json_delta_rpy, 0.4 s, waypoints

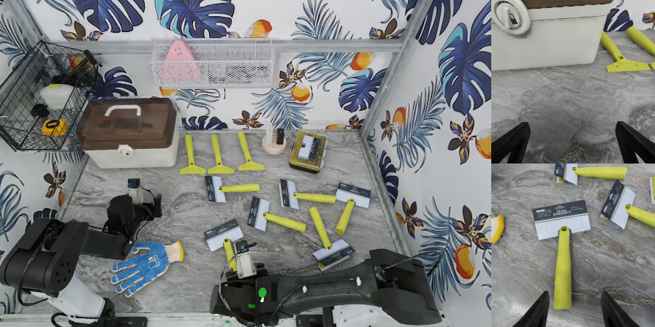R 135 -59 86, 70 18 -69, 24 -97 -1, 55. L 391 269 59, 91 -3 -41, -4 -100 -2, 92. Camera -128 -61 883, 62 -1 -78, -1 -100 0

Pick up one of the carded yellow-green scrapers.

{"right": {"position": {"x": -13.7, "y": 14.2, "z": -16.6}, "rotation": {"roll": -0.8, "pitch": 1.3, "yaw": 0.9}, "grip": 0.59}}
